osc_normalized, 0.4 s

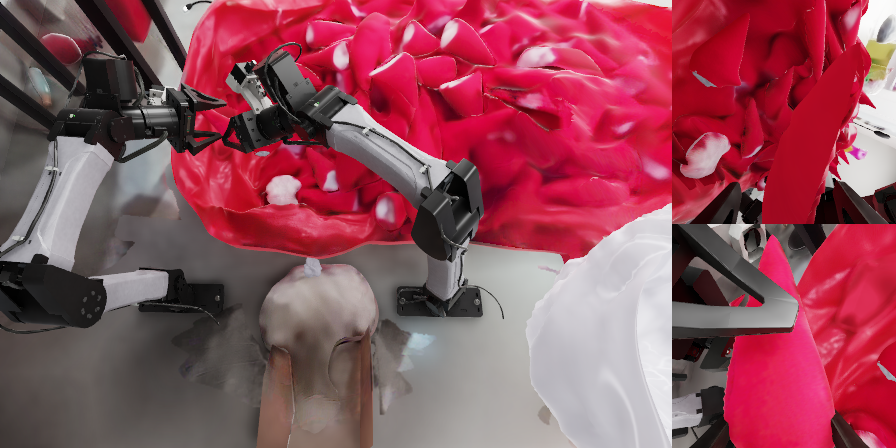R 292 136 264, 11 82 -57, 66 -49 -57, 54. L 324 179 275, 46 -69 -56, 49 -33 81, 68. Camera -102 -75 854, 33 2 -94, 2 -100 -1

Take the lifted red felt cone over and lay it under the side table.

[0.000, 0.000, 0.000, 0.000, 0.000, 0.000, -0.11, 0.000, 0.000, 0.000, 0.000, 0.000, 0.000, -0.03]
